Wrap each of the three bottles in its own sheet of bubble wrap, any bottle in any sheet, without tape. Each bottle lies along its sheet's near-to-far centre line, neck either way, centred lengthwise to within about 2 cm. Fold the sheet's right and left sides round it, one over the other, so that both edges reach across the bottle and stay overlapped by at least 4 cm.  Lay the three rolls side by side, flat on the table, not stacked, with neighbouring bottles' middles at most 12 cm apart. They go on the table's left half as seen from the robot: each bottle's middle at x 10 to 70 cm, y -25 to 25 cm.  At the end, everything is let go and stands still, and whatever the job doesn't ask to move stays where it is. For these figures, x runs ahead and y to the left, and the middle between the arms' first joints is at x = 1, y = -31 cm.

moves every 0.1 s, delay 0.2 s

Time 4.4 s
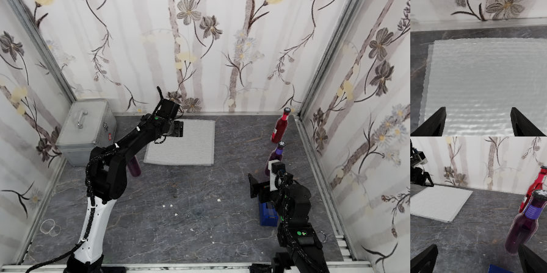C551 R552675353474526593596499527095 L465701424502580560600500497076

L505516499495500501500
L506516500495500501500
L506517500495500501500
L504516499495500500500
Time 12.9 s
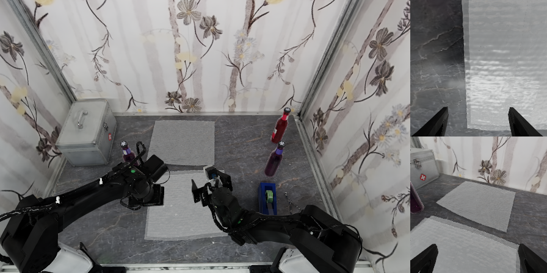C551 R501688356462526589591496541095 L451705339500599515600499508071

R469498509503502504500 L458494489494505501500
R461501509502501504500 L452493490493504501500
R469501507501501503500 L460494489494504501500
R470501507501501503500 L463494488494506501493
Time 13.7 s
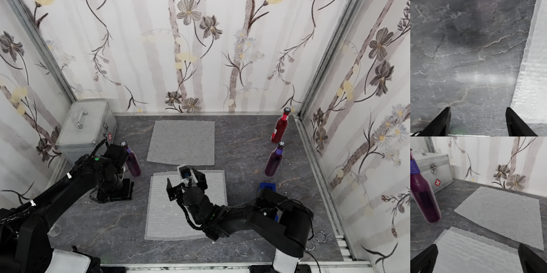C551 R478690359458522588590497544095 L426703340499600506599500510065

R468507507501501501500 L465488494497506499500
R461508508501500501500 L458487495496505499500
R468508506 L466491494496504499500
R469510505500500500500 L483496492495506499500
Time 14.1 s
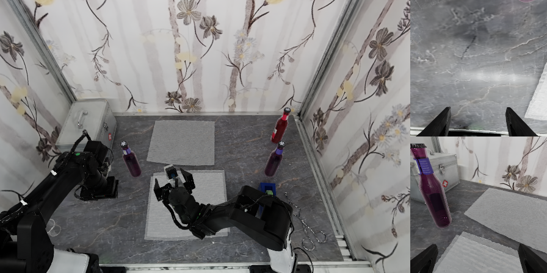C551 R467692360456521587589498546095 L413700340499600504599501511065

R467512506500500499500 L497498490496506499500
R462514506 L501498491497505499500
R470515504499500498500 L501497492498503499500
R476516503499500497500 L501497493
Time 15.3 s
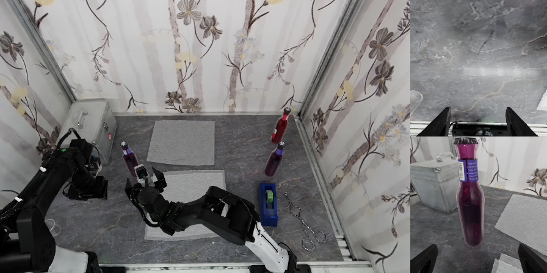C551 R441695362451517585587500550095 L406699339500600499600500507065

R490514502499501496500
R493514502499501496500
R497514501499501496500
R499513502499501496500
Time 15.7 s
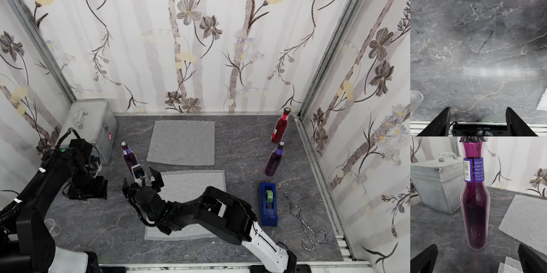C551 R438696362450517585586501550095 L406698339500600499600500507065

R500513502499501496500
R500513502499501496500
R500513502499501496500
R500511502499501496500
R500507501
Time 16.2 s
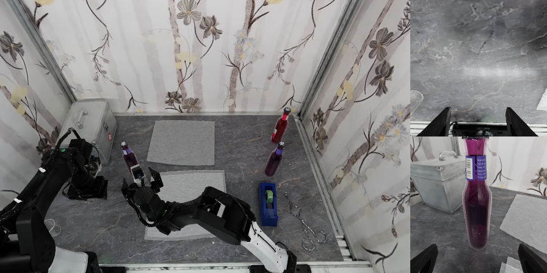C551 R438697362450517585586500550095 L406698339500600499600500507065

hold
hold
hold
hold
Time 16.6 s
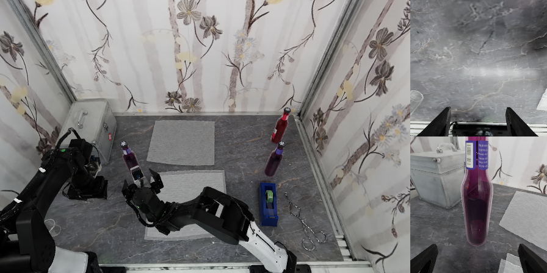C551 R438700363451520585587498550095 L406698339500600499600500507065

hold
R492502512
R484504525
R479507536
R480511540
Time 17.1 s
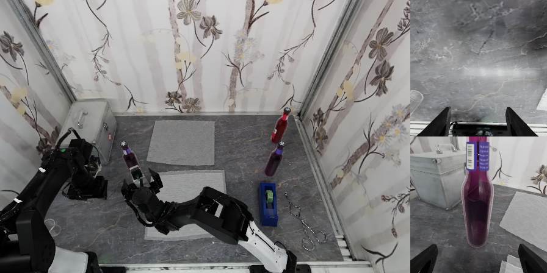C551 R436699364452519585587498550095 L406698339500600499600500507065

R481513542
R480514540498498498500
R485511525498497498472
R492509511498497497472
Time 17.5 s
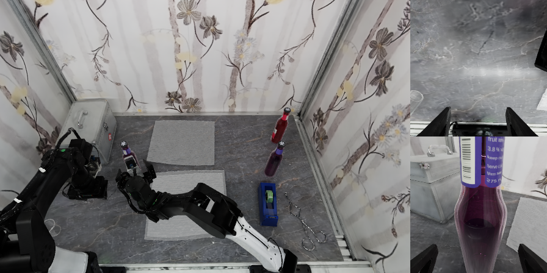C551 R429701376454517587588499547095 L406698339500600499600500507065

R498507502498497497461
R499504501499498499475
R499502501499498500475
R498501500499498500482
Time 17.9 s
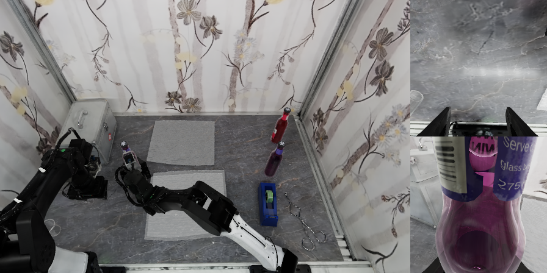C551 R427703381454519587588498547052 L406698339500600499600500507065

R501487499498498500482
R503472496497499499482
R512469490492501496490
R521466484488503495490
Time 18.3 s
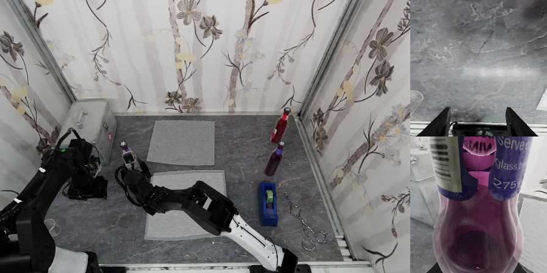C551 R427703381454520587588497548049 L406698339500600499600500507065

R532468479484506495490
R537469474482509495490
R540470472481511497490
R541471470481512497490
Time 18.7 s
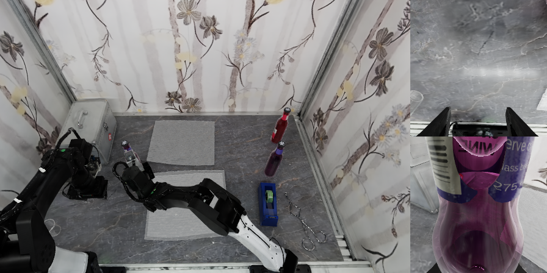C551 R433703377458538583588493547049 L406698339500600499600500507065

R543471470481513498490
R544471471481513498490
R545470471481513499490
R545469471481514500490
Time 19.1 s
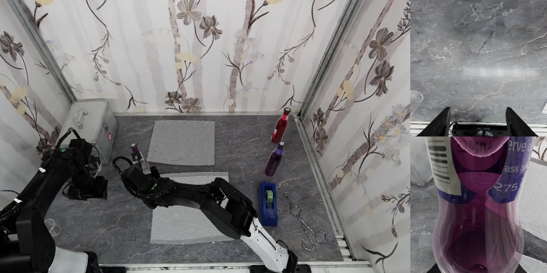C551 R444704368471560574591493541049 L406698339500600499600500507065

R543467472481514501490
R543465474482514501490
R538462478484513502490 L514501495
R535460482486513503490 L528503490
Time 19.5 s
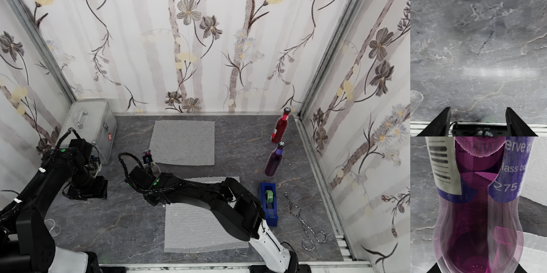C551 R457706358485580559594492534049 L406698339500600499600500507065

R529457488490512505490 L535504486
R527456489491512506490 L537506483
R527457488491511506490 L537507483499496500500
R525458488492510506490 L535508484498496500500
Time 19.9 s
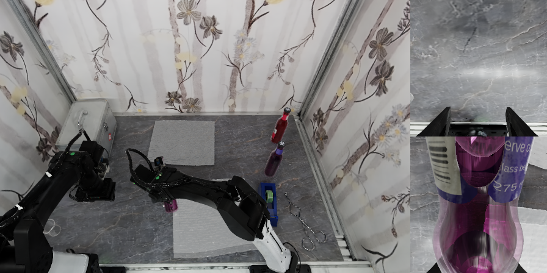C551 R468707350496591541596492527049 L415698337500600501600500504065

R527460487491510505490 L521506489498495500500
R527463487491510505490 L508505494499495500500
R526466487492509504490 L500504497499495500500
R520468491496507504490 L499504496
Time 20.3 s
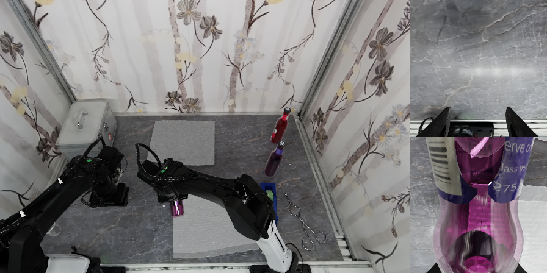C551 R476704345500596526598494520049 L426699333500600501600500503065

R518471491497506504490 L499504497
R518473491497506503490 L499504496
R519475491497506503490 L499503497
R519475493497505502490 L499502498
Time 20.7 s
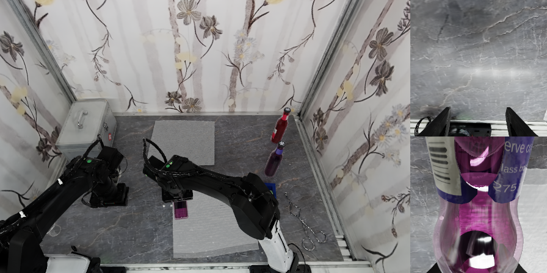C551 R480702342501599517599497515049 L426699333500600501600500506065

R518476494498505502490
R517476494499504503490
R516476494499504503490
R517475493499504503490
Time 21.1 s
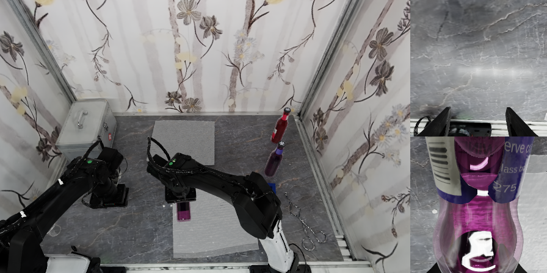C551 R483702340502599510599497512049 L426700332500600500600500507065

R514475495500504502490
R512477496502503502490
R510477497503503502490
R509477499503502502490
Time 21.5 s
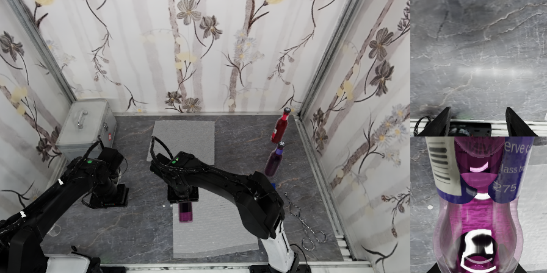C551 R485701338502600506599497510049 L426700332500600500600500507065

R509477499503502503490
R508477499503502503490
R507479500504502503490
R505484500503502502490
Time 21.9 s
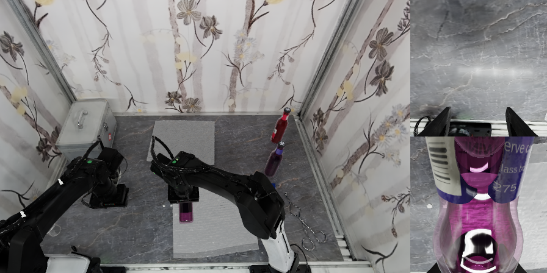C551 R485700338501600506600498509049 L425700332500600500600500507065

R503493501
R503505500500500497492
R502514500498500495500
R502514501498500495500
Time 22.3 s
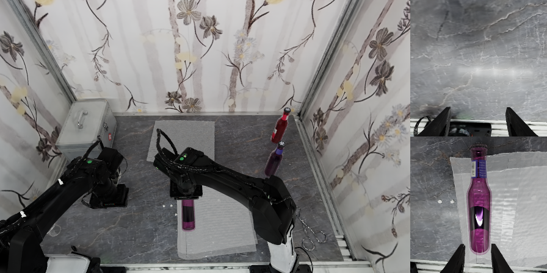C551 R487692338496599510600503508031 L425700332500600500600500507065

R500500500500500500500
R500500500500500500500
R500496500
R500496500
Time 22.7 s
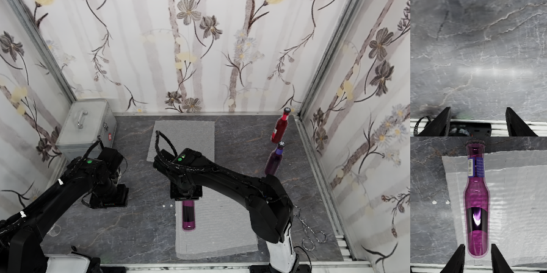C551 R487694338499600509600500508031 L425700332500600500600500507065

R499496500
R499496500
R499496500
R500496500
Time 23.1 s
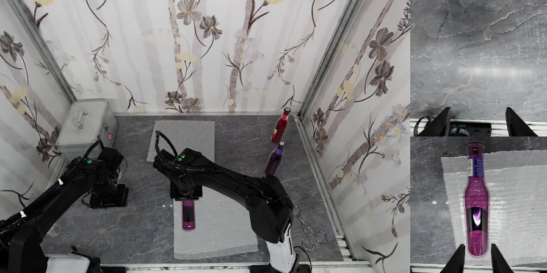C551 R487694338499600509600500507031 L425700332500600500600500507065

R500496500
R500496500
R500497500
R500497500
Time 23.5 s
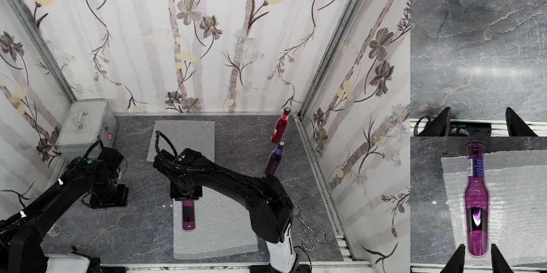C551 R487694338499600509600500507031 L425700332500600500600500507065

R498504502498500501524
R498513503494499500524
R497523504492499499538
R495532504490498499525
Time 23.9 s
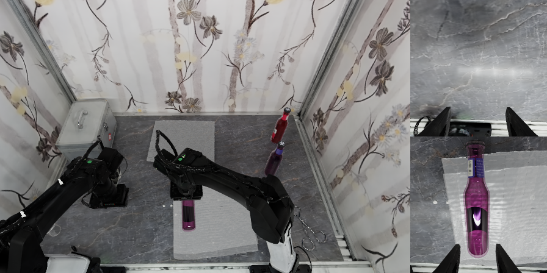C551 R488694338498600509600501507048 L425700332500600500600500507065

R493544502490497499516
R492549500492497500500
R493555498494497500500
R495559497495497500500
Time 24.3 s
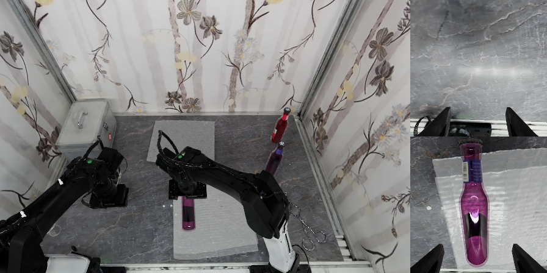C551 R488700340499600504600500506081 L425700332500600500600500507065

R494547498496498500500
R494532499497498501500
R493519500498498502500
R495514499498498501480
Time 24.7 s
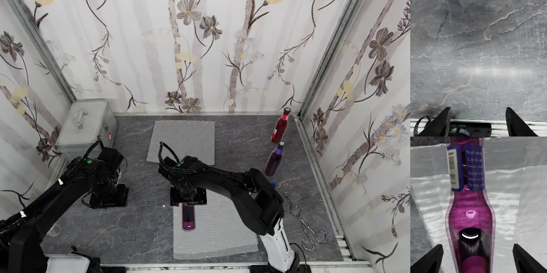C551 R488713340501600501600499506082 L425700332500600500600500507065

R498513496497498500480
R500513495496498499469
R500513495496498499480
R500512495496498499478
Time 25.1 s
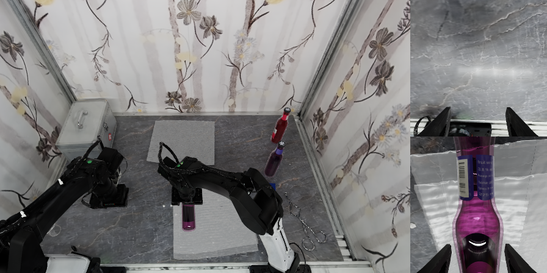C551 R486713341499600502600501507058 L425700332500600500600500507065

R500512496497498499482
R501496496497499499482
R501481496497499499483
R501476497497499499490
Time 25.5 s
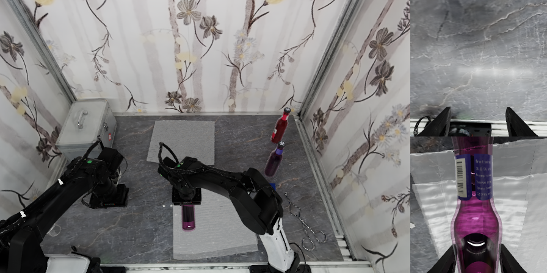C551 R486713341499600502600501507049 L425700332500600500600500507065

R506468498 L515500501
R510460500 L530501501
R513452504 L542502502501499500500
R509454505503501503490 L533500505502497500500
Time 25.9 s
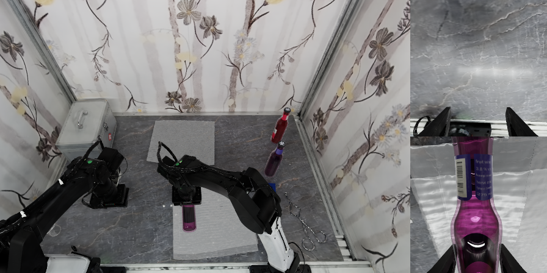C551 R488712339501600498600499509049 L427700332500600500600500506065

R515451507505501505490 L534497509504494499500
R523449507507501505490 L538496510504493499500
R532446508507501505490 L546497510504494499500
R528454505506501504490 L535498509504495500500
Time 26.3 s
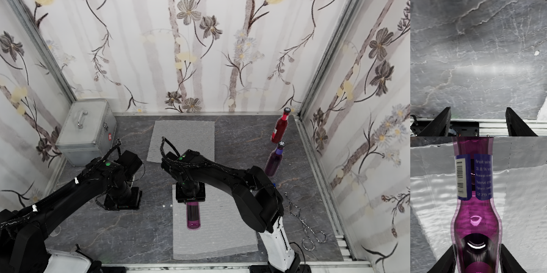C551 R492708341503600495600497508049 L438702331499600498600501504065

R532460505506500503490 L534498508504494500505
R536465505506500502490 L537497508504494500505
R542464505506500502490 L545497509504495500500
R532465506507500502490 L535498508504496500500
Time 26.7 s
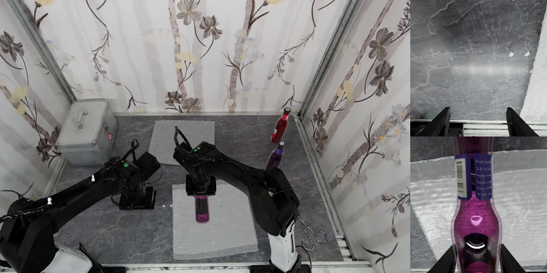C551 R500701343501600497600499506049 L450702331499600499600501505068

R533465508508499503490 L534499508504495500500
R536467508508499502490 L536499507504495500500
R542469507507499502490 L544500509504495500500
R533470506507500502490 L535499507504496500500
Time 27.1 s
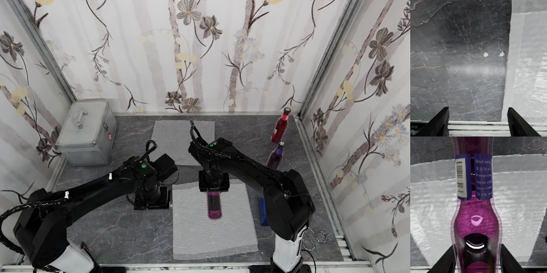C551 R511697345501600499600500505049 L461702332500600499600500506069

R533470506508499502490 L533501507504495501506
R535471506508498502490 L534503507504495501506
R541471506508499502490 L541505508504496501500
R533473506508500502490 L530505505504497501500
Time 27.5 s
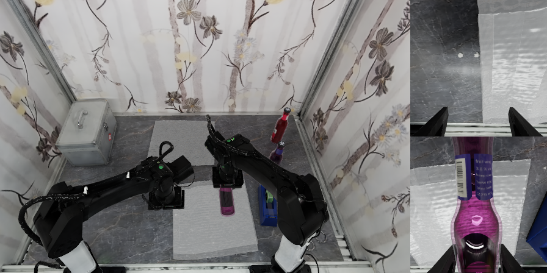C551 R522694347500600500600500503049 L473703332500600500600500507073

R532473506508499501490 L530505505504496501500
R533473505508498501490 L531505506505496501500
R536473505508498501490 L537507508505496501500
R533474504508499501490 L530507506504497502500
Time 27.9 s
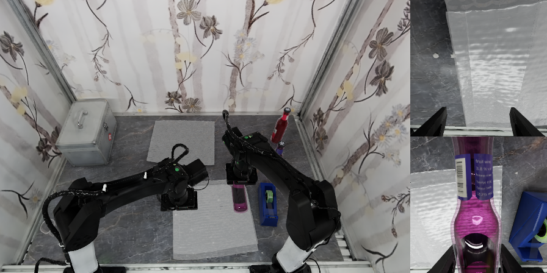C551 R534692350500600502600500502049 L483705333500600501600500508074

R518476501507498501490 L526506505504496501505
R506479499506497501490 L521505506504496501505
R500481499506497501490 L520504505504497501500
R500481499506499501490 L518504504504497502500
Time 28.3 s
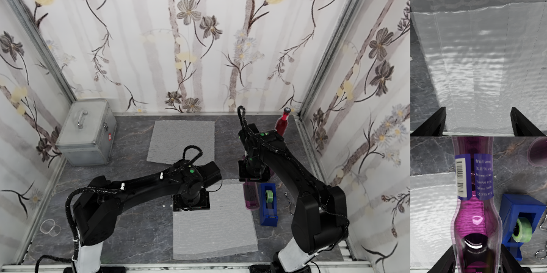C551 R543690351500600504600500501049 L493708334500600503600500509078

R500481499506500501490 L516504503503498502500
R500481499506500501490 L512503503503498502500
R500482500506500501490 L510503503503498502500
R500486501505500501490 L509503503503498503500
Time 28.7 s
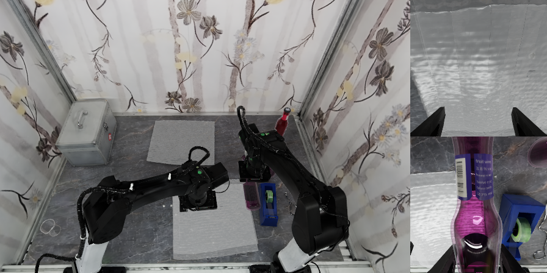C551 R543689351499600504600500503049 L498709334501600504599499510079

R499492503503500500490 L510504503503498503500
R499496504 L509504503503498503500
R499498505 L505503502502499503500
R499499504 L502502502502499502500
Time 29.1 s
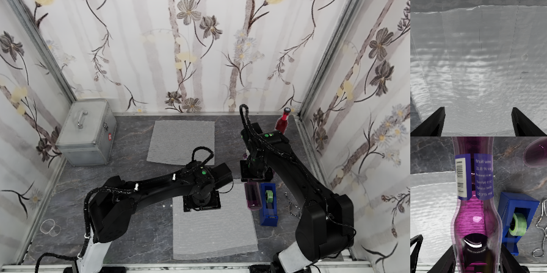C551 R544686350498600507600501503049 L501710335501600504599499511079

R500500503 L501501502502499502500
R500501502 L501501502502499502500
R500501502 L501501502502499502500
R500501502 L501501502502499502500
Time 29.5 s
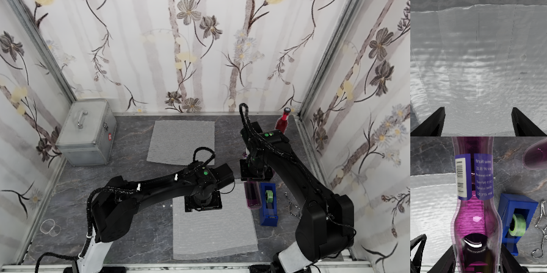C551 R543685351498600509600501503049 L502710335500600504599499511079

R500501502 L501501502502499502500
R499501502
R499501502
R499502501
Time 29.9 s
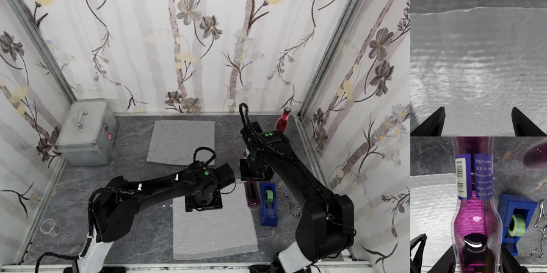C551 R543685351499600509600501503049 L502710335499600506599500512079

R500502501
R500502500
hold
hold
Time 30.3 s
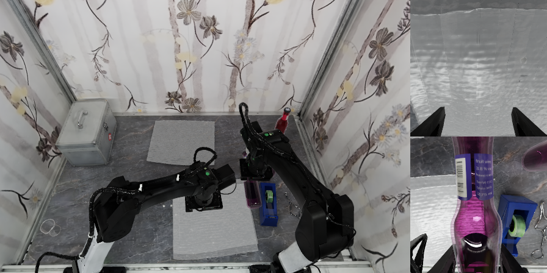C551 R543685351499600509600501503049 L502710335498600506599501512079

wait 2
L501515500
L501530500
L501534500
L497537502
L496533506501501499500
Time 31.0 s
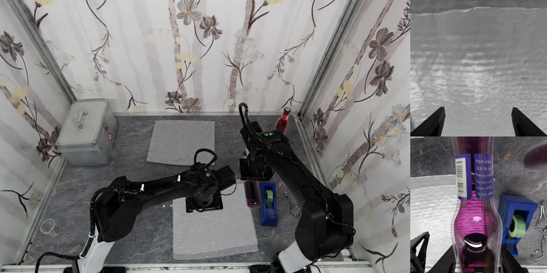C551 R543685351499600509600501503049 L502714335498600506599501512079

L490524513501502498500
L483517518501503498500
L473513523501504499500
L464513525500504501500
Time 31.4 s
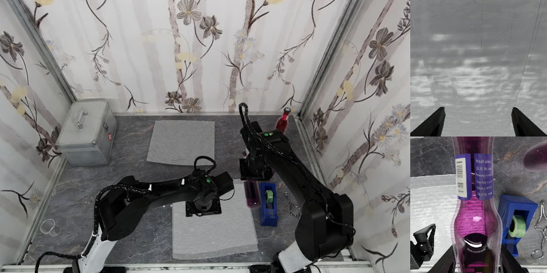C551 R543685351499600509600501503049 L501722336498600506599501511079

L462513526500505501500
L463513524499506501500
L463513523499506501500
L463513522499507501500
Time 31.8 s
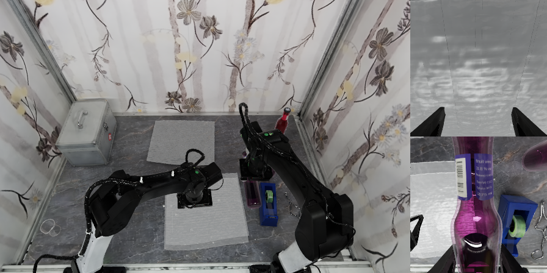C551 R543685351499600509600501503049 L493722344500600507599500510079

L465513520499507501500
L469513516499506501500
L474513513498506501500
L481513506498505501500
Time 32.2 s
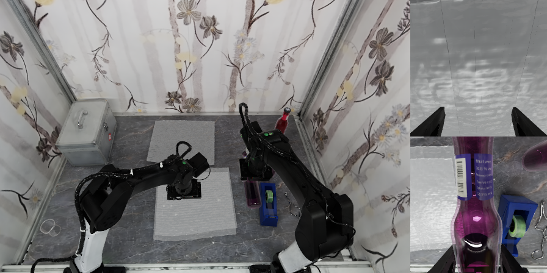C551 R543685351499600509600501503049 L483722351500600508600500507079

L483513504498505501500
L483513503498504501500
L483513503498503501500
L482513503498503501500
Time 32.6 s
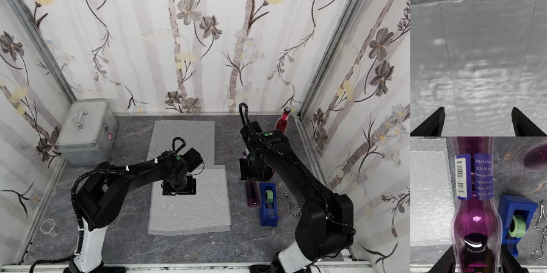C551 R543685351499600509600501503049 L479722355500600508600500504079

L482513502497502501500
L483513502497502501500
L483513502497502501500
L485513500497502501500
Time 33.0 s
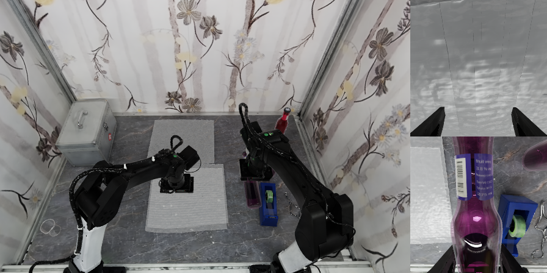C551 R543685351499600509600501503049 L477722357500600509600500502079

L488513497497502501500
L490513496497501501500
L491513495497501501500
L491512495497501501500
